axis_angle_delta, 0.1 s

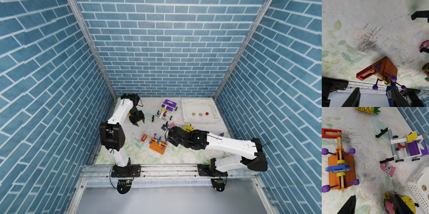R 182 -4 219, 61 35 -71, 74 -57 35, 55. L 288 218 175, -12 -24 -96, 48 -86 15, 46. Camera -138 74 864, 65 -1 -76, -1 -100 1

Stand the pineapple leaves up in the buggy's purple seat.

right position: 2.7 0.2 3.6; rotation: 0.91 0.40 0.07 10.6; gripper: 5.7
left position: 3.0 2.2 -0.6; rotation: 0.21 -0.53 -0.82 11.7; gripper: 5.0
